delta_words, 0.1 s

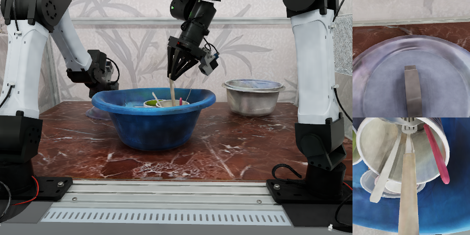R -8 97 674, -45 89 -9, 48 15 -86, 15. L -261 227 981, 6 49 87, 100 0 -7, 48. Camera 303, 0 31 95, 100 0 0

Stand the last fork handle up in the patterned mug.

R up 6 near 2 tipleft 1 close 15 L right 1 up 3 away 4 tipaway 1 open 1
